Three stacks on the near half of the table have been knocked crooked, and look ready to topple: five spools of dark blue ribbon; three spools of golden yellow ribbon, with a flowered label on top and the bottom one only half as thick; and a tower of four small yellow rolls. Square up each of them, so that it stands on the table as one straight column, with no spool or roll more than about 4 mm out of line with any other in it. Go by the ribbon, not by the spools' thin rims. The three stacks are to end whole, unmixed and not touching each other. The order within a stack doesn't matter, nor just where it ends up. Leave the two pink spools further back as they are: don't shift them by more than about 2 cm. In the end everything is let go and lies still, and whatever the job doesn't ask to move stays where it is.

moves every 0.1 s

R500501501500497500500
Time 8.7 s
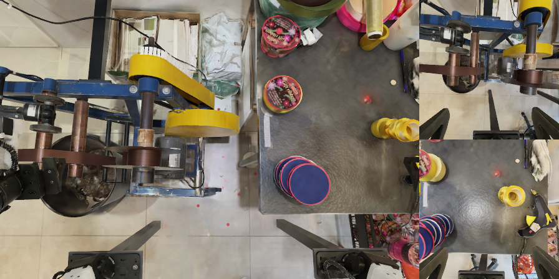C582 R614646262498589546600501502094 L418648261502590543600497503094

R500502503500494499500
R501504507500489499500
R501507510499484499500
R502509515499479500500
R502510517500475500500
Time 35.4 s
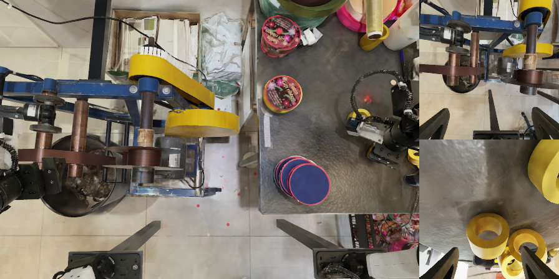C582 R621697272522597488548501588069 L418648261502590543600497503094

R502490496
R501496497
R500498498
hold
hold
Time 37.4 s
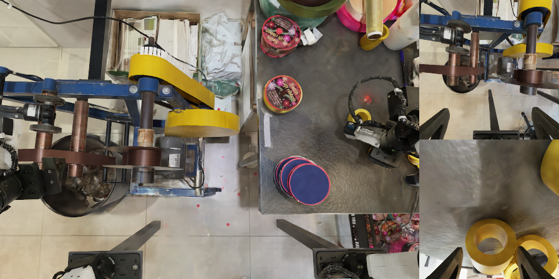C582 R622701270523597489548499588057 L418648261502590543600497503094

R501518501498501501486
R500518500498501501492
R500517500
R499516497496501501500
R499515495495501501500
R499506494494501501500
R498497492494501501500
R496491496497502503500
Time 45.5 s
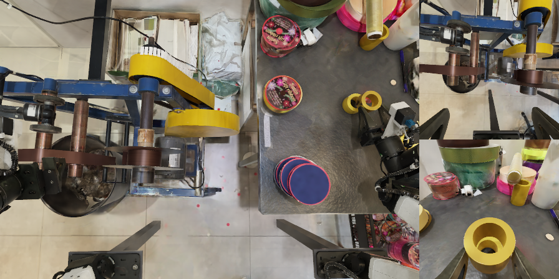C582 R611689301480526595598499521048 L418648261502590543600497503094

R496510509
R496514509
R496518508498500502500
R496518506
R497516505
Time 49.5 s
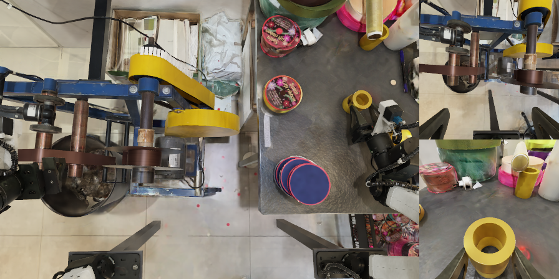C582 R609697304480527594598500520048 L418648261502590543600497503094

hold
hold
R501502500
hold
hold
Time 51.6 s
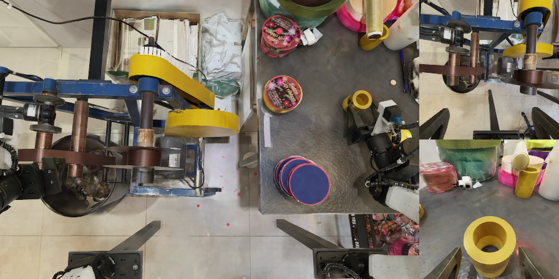C582 R609698304480528594598501520066 L418648261502590543600497503094

R500499494495499501512
R501491492495499501510
R502479491498499500505
R501467491501497497500
R499464491501495495500
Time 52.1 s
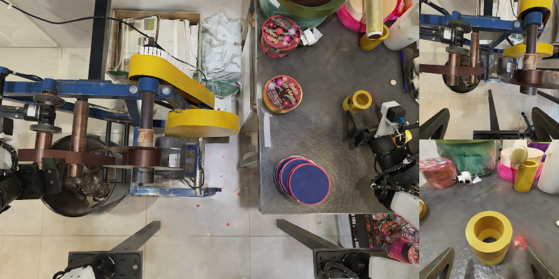C582 R610697301481534592598503519079 L418648261502590543600497503094

R496470490499492493500
R495475491496491491500
R496480491494489488500
R496483490492487485500
R498486488491485483500
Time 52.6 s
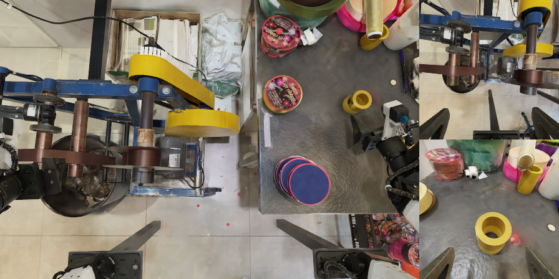C582 R609690297478544587595492529079 L418648261502590543600497503094

R499488487490484482500
R501490486489484482506
R501491485489483482506
R503491485489483483500
R504491485489483483500
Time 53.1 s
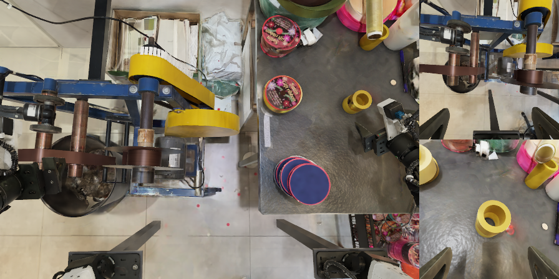C582 R611690294476561576587479544085 L418648261502590543600497503094

R506492485488484483500
R507496485487484483500
R510501484486485482500
R513506483484485482500
R515505483484486482500
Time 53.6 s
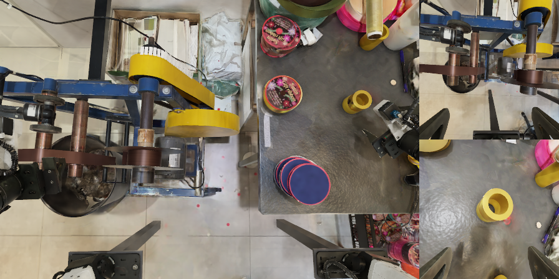C582 R615688291478577560570469564085 L418648261502590543600497503094

R516503484484486482500
R516502483484486482500
R517502482484486483500
R518502482483485483500
R518501482483485483500
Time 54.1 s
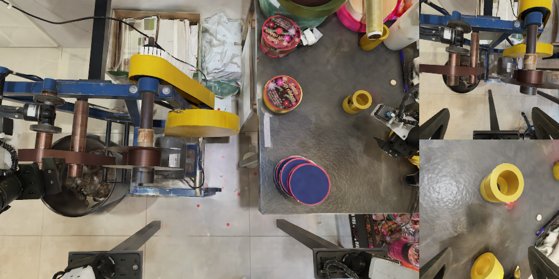C582 R620688288486588545553468578085 L418648261502590543600497503094

R518500482483485483500
R518499481482486483500
R518498481482486483500
R518498482482485483500
R518498481481485483500
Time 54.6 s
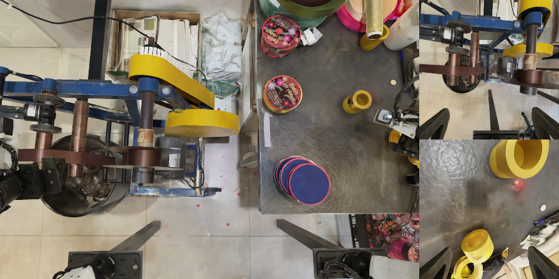C582 R628688286500596529534473590085 L418648261502590543600497503094

R518497481481485483500
R517496482481485484500
R515495483480484484500
R514495485481485485500
R513496486482486486500
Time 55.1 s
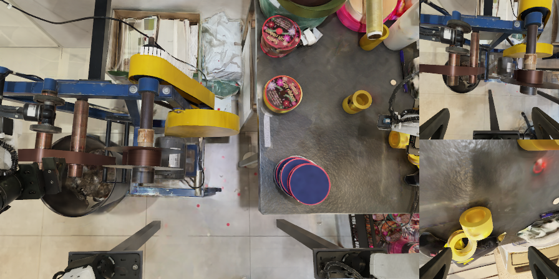C582 R636687283517598511513486598085 L418648261502590543600497503094

R511500487484488488500
R509503490487490490500
R505509493490492493500
R502514495493494496500
R500520495494496497500
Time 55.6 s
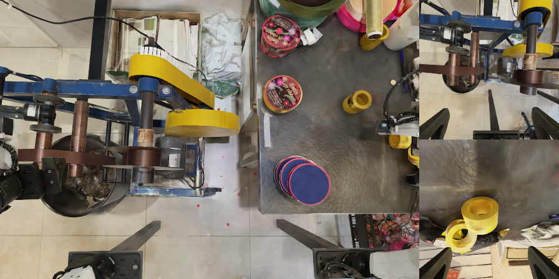C582 R639690282525597504504495600085 L418648261502590543600497503094

R499527496495497498500
R498529497496497499500
R498526499497498499500
R498519500498498499500
R498515500498498499500
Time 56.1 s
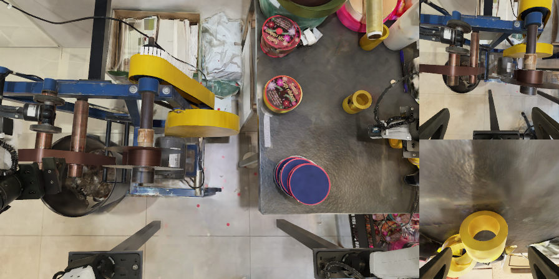C582 R639698282525597502504497600085 L418648261502590543600497503094

R498514498498498499500
R498514497497498499500
R497513496497498499500
R497512496497498499500
R497512495496498499500
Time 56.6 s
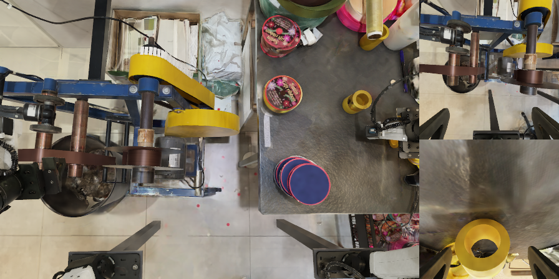C582 R639702282525597503504496600085 L418648261502590543600497503094

R497511495496498499500
R497510495496498499500
R497509494496498499500
R497508494496498499500
R497506495496498499500
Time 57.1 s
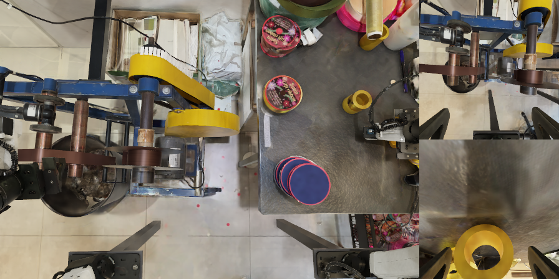C582 R639704281525597503504496600085 L418648261502590543600497503094

R497505495496498499500
R497505495496498499500
R497505495496498499500
R498504495496498500500
R499503495497499500500
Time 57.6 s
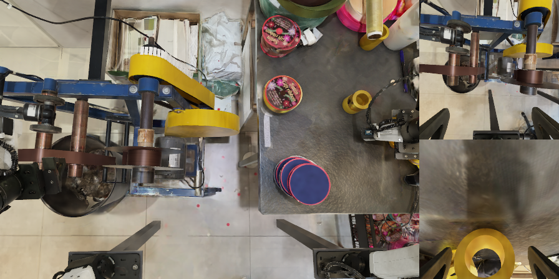C582 R638705281526597501502498600085 L418648261502590543600497503094

R500501496
R500500496
R499500497
R499500497
R499500497
R499500497
R499500497
